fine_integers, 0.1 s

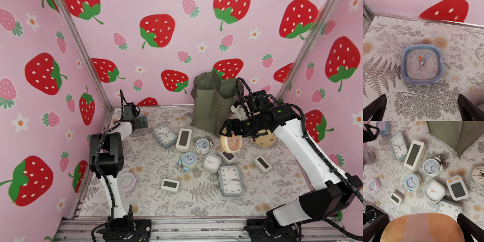R 309 -140 280, 32 45 -83, 22 -89 -40, 95. L 537 344 89, 68 12 -72, 18 -98 0, 95. Camera -135 56 886, 65 2 -76, 0 -100 -2
30934,-13953,28042,-26319,-2027,-5177,9487,53733,34355,8854,-28422,-2525,-11433,9520

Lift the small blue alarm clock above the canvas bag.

35809,-14466,31271,-25463,-2802,-7434,5414,54909,34626,7879,-28426,-2538,-11403,9520
